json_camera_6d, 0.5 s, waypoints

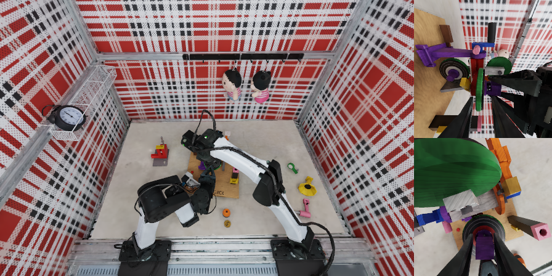R 28 95 849, 20 25 95, 91 32 -27, 36. L 14 143 841, 20 -76 62, -2 -63 -77, 33. Camera 880, 0 -64 -77
{"right": {"position": [0.028, 0.095, 0.849], "rotation": [0.368, -0.916, 0.160, 0.908, 0.317, -0.272], "gripper": 0.036}, "left": {"position": [0.014, 0.143, 0.841], "rotation": [-0.980, -0.140, 0.139, -0.019, -0.635, -0.773], "gripper": 0.033}}

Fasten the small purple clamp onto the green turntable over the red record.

{"right": {"position": [0.028, 0.093, 0.847], "rotation": [0.370, -0.916, 0.157, 0.908, 0.321, -0.270], "gripper": 0.037}, "left": {"position": [0.014, 0.143, 0.841], "rotation": [-0.980, -0.140, 0.138, -0.019, -0.634, -0.773], "gripper": 0.034}}
